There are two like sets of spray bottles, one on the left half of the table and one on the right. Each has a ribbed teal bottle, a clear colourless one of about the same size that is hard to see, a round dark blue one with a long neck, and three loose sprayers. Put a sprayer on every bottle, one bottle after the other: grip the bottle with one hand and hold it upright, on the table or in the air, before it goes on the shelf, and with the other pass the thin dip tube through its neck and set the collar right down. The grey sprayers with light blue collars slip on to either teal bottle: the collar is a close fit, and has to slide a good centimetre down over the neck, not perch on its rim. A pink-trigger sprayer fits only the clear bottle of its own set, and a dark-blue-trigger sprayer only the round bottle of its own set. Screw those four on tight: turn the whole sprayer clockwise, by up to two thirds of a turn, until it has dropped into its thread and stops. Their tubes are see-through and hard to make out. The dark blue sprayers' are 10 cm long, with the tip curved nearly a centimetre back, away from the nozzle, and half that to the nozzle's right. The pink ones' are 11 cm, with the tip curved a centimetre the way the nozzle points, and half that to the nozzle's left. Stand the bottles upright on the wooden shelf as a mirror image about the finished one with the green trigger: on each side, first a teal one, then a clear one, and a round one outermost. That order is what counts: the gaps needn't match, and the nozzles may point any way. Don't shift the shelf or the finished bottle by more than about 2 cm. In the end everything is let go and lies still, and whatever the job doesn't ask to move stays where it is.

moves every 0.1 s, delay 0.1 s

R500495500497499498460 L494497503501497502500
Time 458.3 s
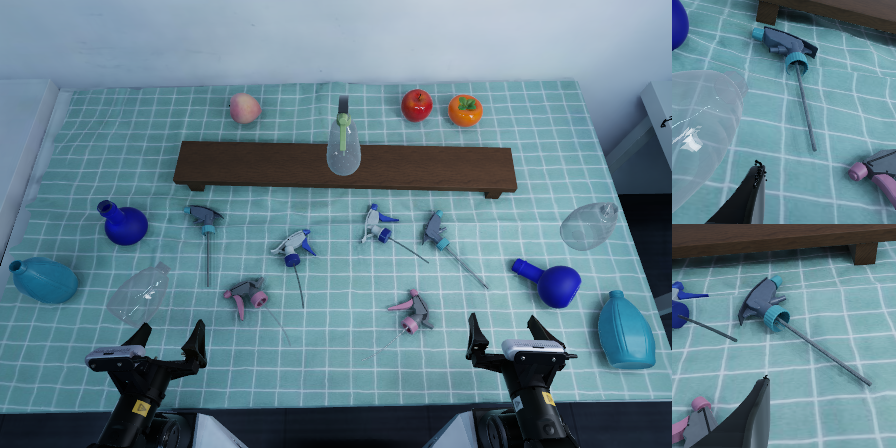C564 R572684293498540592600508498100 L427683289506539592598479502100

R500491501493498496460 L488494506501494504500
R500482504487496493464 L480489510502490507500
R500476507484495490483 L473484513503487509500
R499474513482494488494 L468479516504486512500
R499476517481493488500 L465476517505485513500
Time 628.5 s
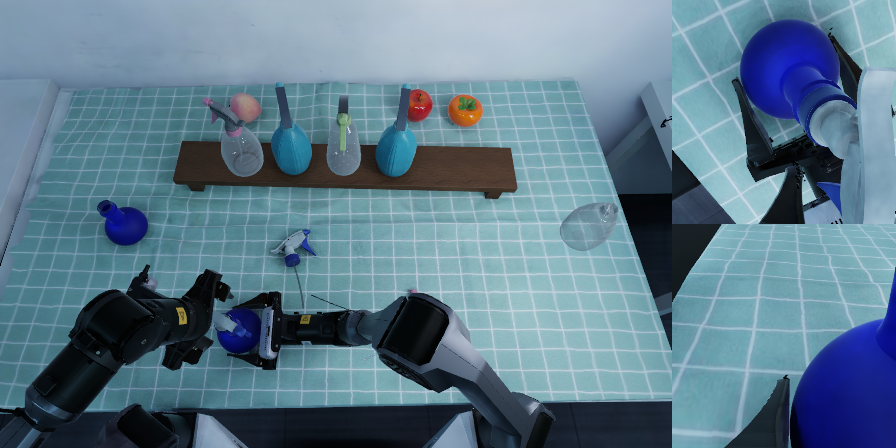C564 R448706291403524503501493600084 L451668289514597522539475588071

L497523501491500508500
L497521502492500507500
L498517502494500506500
L497515502495500505500
L497514502496500504500
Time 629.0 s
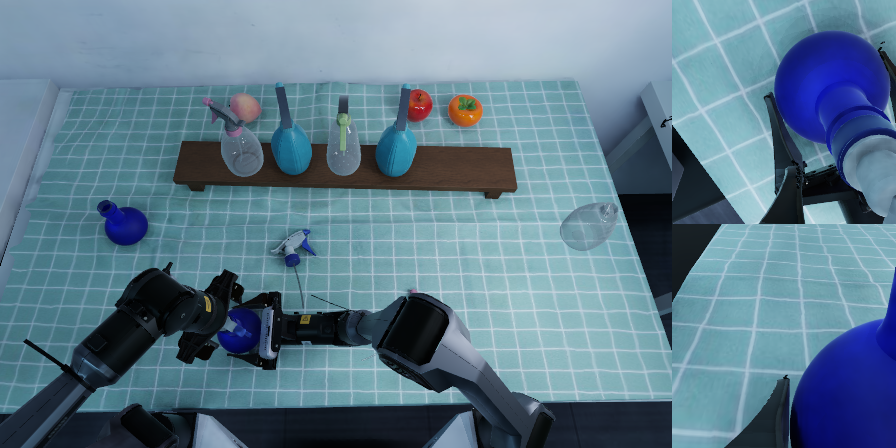C564 R448706291403524503501493600084 L451677289504600508541491591071

L498510502497500503500
L498507503
L498504503
L498502503500500501460
L498502503501500501460
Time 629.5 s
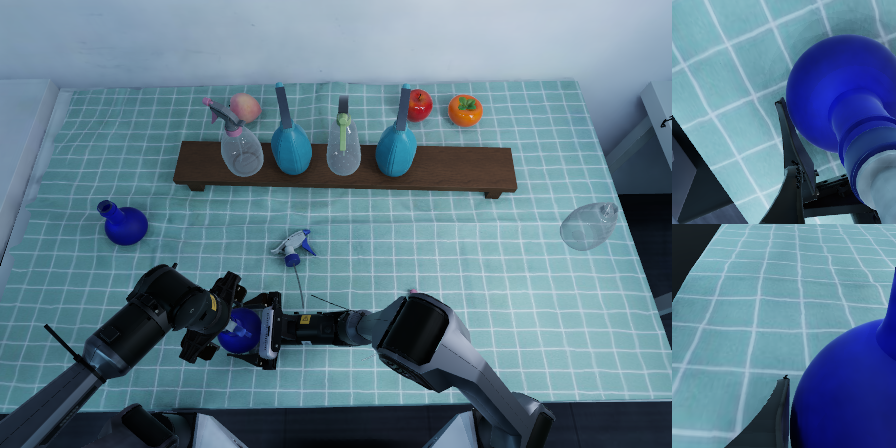C564 R448706291403524503501493600084 L451680289502600504541495591064

L498502503501500501460
L499502503501500501461
L499501502501500501468
L499501502501500501468
L499501502500500501468
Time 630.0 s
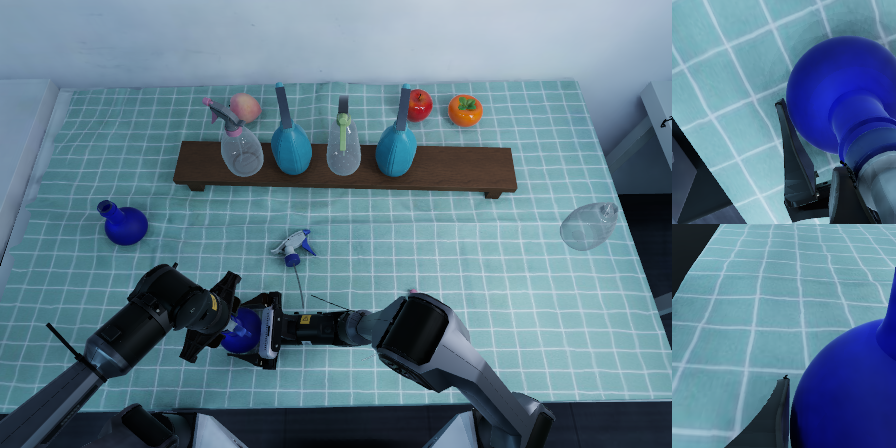C564 R448706291403524503501493600084 L451680289502600504541495591033

hold
hold
L500503501
L500506501
L500508501
R499498499 L500510501
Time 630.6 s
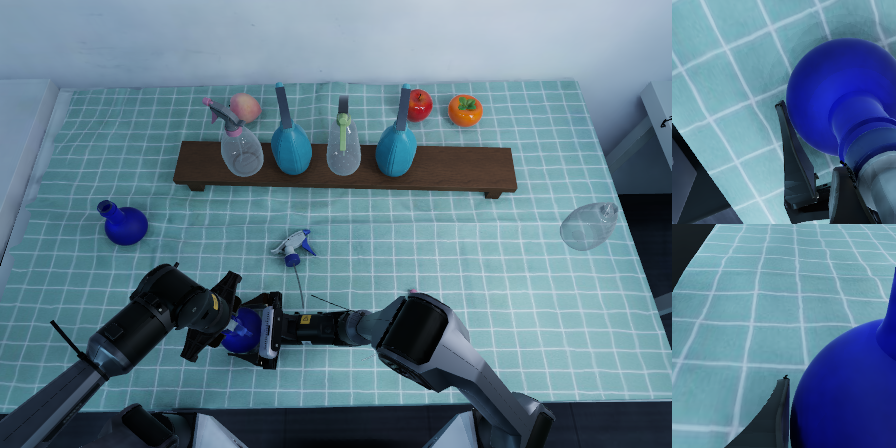C564 R448707291403525503502494600084 L451681289501600504541496591033

R499497499 L500512500
R499497499 L500513500
R499497499 L500512500500520501490
R499498499 L500510500501540503490
R499498500 L500510500501556504490
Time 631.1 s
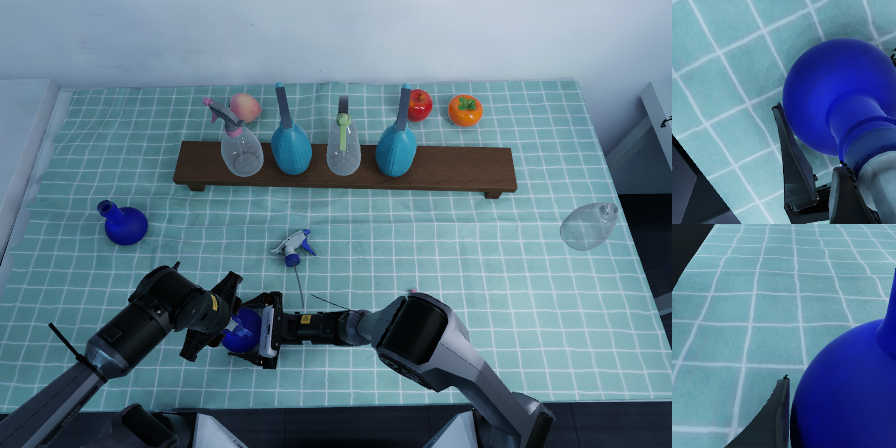C564 R448707292403525503502495600084 L451681289502600506550494587033

R499498499 L500510500501561504490
R499498499 L500510500501563504490
R499498499 L501510500501563504490
R499498498 L501510500501563504490
R499498498 L502509501501561504490
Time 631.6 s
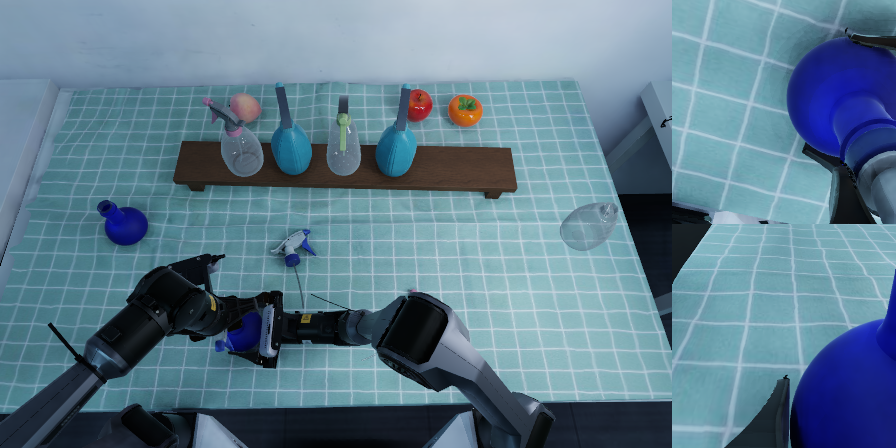C564 R448707292403525504503494600084 L450682289501600507598498519033

R499499498 L502507501501560503490
R499499498 L503505501500561503490
R499499498 L503505501500562503490
R499498498 L504505500500562503490
R499499498 L504505500500562504490
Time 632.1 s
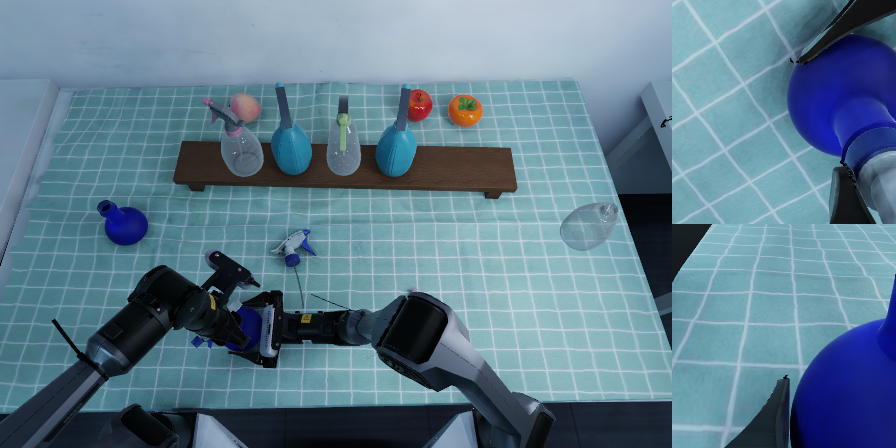C564 R448707292403524504503494600084 L450682290501600508579504439033

R500499498 L504505500500562504490
L504505499499563504490
L504505499499563504490
L503505498499564505490
L500500500500500500490
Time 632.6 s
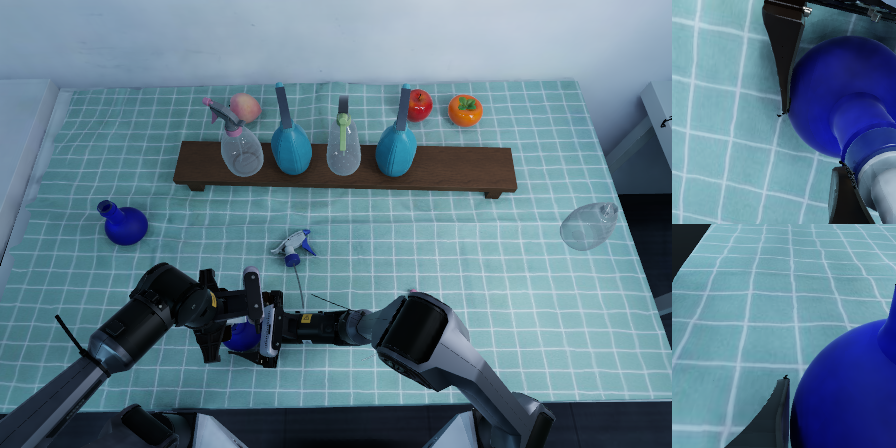C564 R448707292403524504503494600084 L450682291502600509513509401033

L500500500500500500490
L500501500499494500490
L500501499499496500490
hold
hold
